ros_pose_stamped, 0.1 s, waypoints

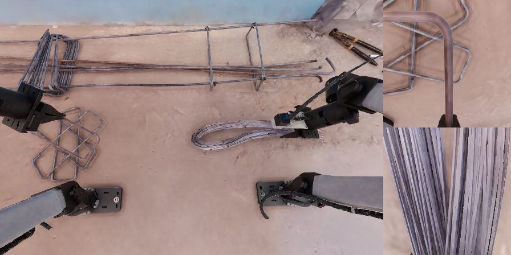R 201 -323 25, -3 38 -92, 100 1 -3, 44. L 227 345 137, 11 -22 -97, 90 -39 20, 5. Camera 59 8 567, 28 -3 -96, -3 -100 3
right_pose: {position: {x: 0.2011, y: -0.3232, z: 0.0252}, orientation: {x: -0.692, y: -0.695, z: -0.127, w: 0.147}}
right_gripper: {position: 0.0442}
left_pose: {position: {x: 0.2274, y: 0.3446, z: 0.1374}, orientation: {x: 0.835, y: 0.535, z: -0.013, w: 0.126}}
left_gripper: {position: 0.0051}

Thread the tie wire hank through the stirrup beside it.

right_pose: {position: {x: 0.1989, y: -0.2667, z: 0.0424}, orientation: {x: -0.678, y: -0.667, z: -0.217, w: 0.220}}
right_gripper: {position: 0.0000}
left_pose: {position: {x: 0.2264, y: 0.2904, z: 0.1625}, orientation: {x: 0.900, y: 0.377, z: -0.008, w: 0.217}}
left_gripper: {position: 0.0000}
